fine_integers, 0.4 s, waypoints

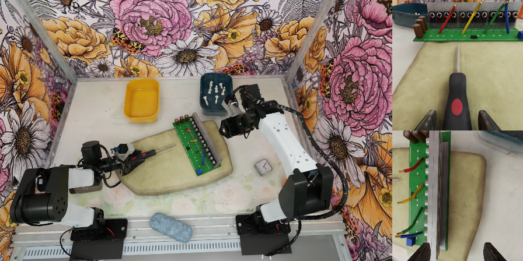R 318 -183 179, 26 38 -89, 40 -88 -26, 55. L 264 167 74, 38 -88 -29, -92 -39 -1, 41. Camera -113 -39 919, 50 -3 -86, -3 -100 1
31847,-18313,17885,-27179,-5132,-4844,5543,26409,16691,7375,17554,-11710,13074,4103

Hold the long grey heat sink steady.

31844,-18298,17887,-27173,-5151,-4845,5580,26411,16646,7517,17467,-11723,13109,4230
